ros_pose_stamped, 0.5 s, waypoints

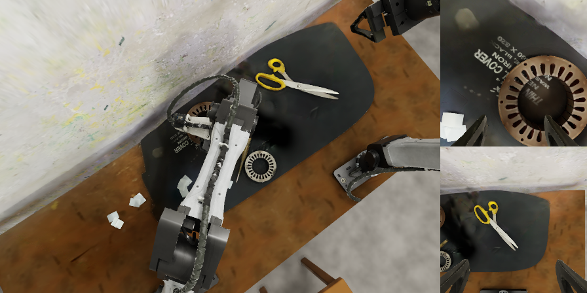R 279 -353 296, 45 0 -89, 0 -100 0, 93. L 306 32 55, 31 26 -92, 70 -71 4, 63. Camera 153 88 764, 15 -10 -98, -54 -84 0
right_pose: {position: {x: 0.2787, y: -0.3529, z: 0.2962}, orientation: {x: 0.973, y: 0.002, z: 0.231, w: 0.002}}
right_gripper: {position: 0.0932}
left_pose: {position: {x: 0.3061, y: 0.0321, z: 0.0551}, orientation: {x: -0.905, y: -0.373, z: -0.195, w: 0.061}}
left_gripper: {position: 0.0629}

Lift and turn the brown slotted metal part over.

right_pose: {position: {x: 0.2786, y: -0.3529, z: 0.2962}, orientation: {x: 0.973, y: 0.002, z: 0.231, w: 0.002}}
left_pose: {position: {x: 0.3041, y: 0.0408, z: 0.0489}, orientation: {x: -0.904, y: -0.370, z: -0.197, w: 0.087}}
left_gripper: {position: 0.0622}
